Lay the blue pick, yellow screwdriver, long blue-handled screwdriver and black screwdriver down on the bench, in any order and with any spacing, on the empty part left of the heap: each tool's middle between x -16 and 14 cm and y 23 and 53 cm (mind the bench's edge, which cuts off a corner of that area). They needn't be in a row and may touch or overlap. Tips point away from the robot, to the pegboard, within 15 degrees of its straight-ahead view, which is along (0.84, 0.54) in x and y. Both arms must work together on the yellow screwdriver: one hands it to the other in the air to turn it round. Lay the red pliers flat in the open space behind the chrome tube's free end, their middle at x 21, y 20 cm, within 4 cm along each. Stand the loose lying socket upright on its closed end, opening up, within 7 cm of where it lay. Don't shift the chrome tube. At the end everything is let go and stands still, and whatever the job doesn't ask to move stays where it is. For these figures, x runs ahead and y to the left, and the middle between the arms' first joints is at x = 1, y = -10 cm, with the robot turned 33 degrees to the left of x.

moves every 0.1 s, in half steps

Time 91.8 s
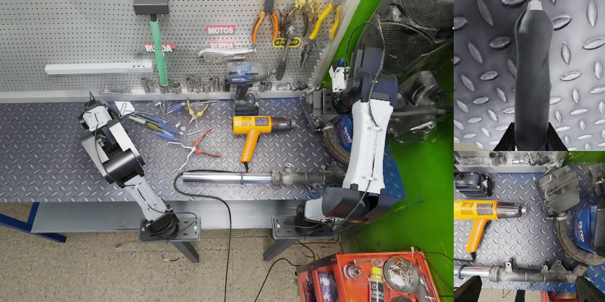C562 R576659372498589546600500504092 L403724363502600502591497541028

L458502437502550500490
L460504441500548500490
L458504439500548500490
L460506441500550500490
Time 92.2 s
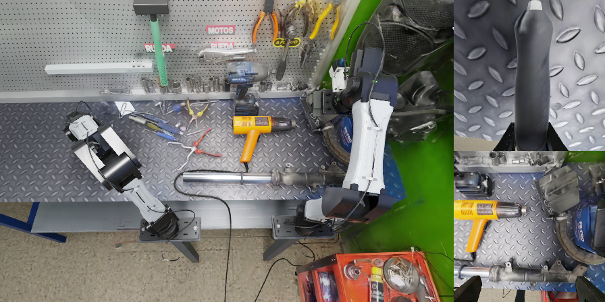C562 R576659372498589546600500504092 L396724355503600501596497526028

L464506442500546500490
L479520457500538500490
L490532475502530500490
L499538484502522498490
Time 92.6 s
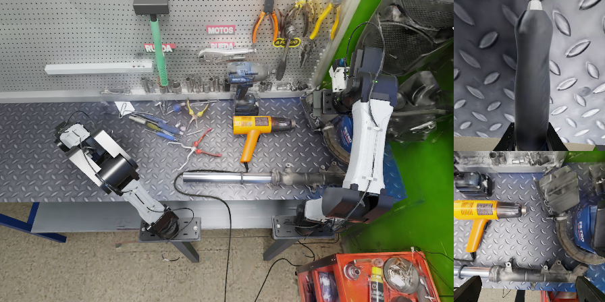C562 R576659372498589546600500504092 L390726347502600501600498509028

L503536486500516496490
L505530490500510496490
L507532491500508494490
L510536493498506494490
